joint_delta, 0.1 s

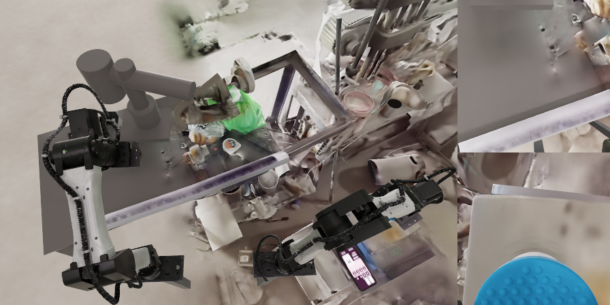R joints -70 100 69 -30 -4 -7, 157 -615 83, 23 -42 -88, -88 -47 0, 94. L joints 12 76 98 -84 7 11, 274 262 302, 48 -2 -88, -1 -100 2, 94. Camera -117 -37 967, 50 -1 -86, -4 -100 -1

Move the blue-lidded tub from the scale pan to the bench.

R503515470527502503500
